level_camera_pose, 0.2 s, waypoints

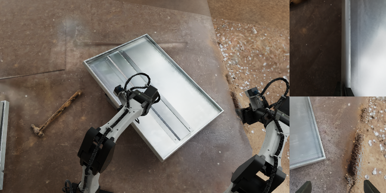R 448 941 359, -25 76 60, 93 1 37, 69. L -106 969 359, -52 81 27, 74 26 62, 4. Camera 1081, 0 91 40, 100 0 0
R612735340475576560593501537069 L473742340448581527574526562004

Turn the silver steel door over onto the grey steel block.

R612735340475576560593501537070 L468737342441573535567519572000
